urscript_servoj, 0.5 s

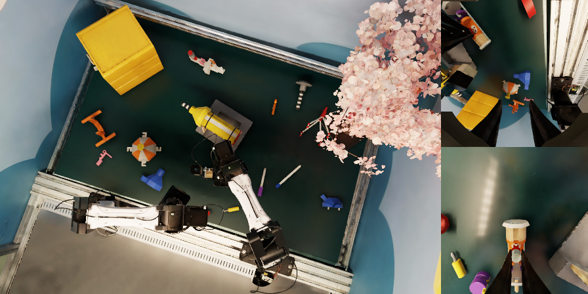R joints 41 106 75 -52 -14 -62, 247 -33 58, -7 26 -96, 97 26 0, 14. L joints -74 92 86 -91 -18 31, 121 81 181, 28 21 -94, -93 31 -20, 46. Camera 173 -67 1404, 12 4 -99, 30 -95 0
servoj([0.7217, 1.8531, 1.3155, -0.9077, -0.2384, -1.0879]) # right
rq_move(215) # right
servoj([-1.2841, 1.6119, 1.5084, -1.5890, -0.3157, 0.5472]) # left
rq_move(127) # left

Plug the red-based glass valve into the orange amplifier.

servoj([0.7210, 1.8566, 1.3273, -0.9288, -0.2440, -1.0885]) # right
rq_move(255) # right
servoj([-1.5326, 1.6122, 1.3786, -1.5683, -0.7438, 0.0983]) # left
rq_move(124) # left
